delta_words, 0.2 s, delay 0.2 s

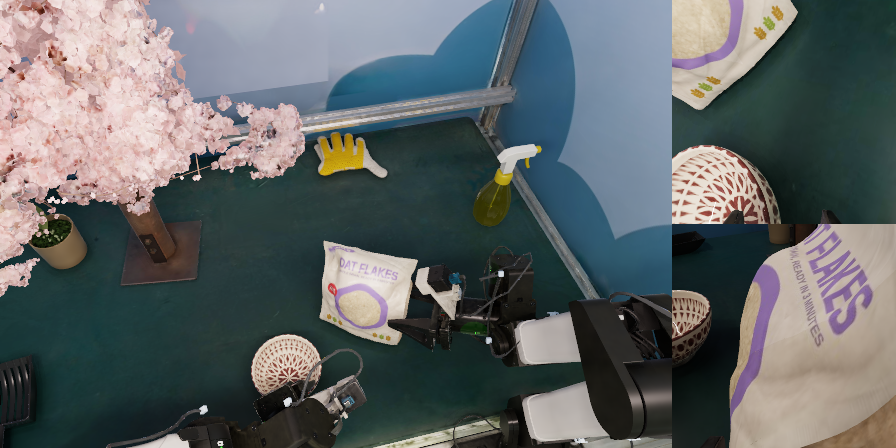R 110 724 374, -94 24 25, 26 2 96, 62. L -28 725 223, 35 69 64, 52 42 -74, 38. Camera 807, 0 80 60, 100 -1 0

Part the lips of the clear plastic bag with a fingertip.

R left 2 down 2 near 11 tipnear 2 ccw 2 tipleft 1 close 41 L right 5 up 68 away 8 tipaway 1 ccw 16 tipright 12 close 38
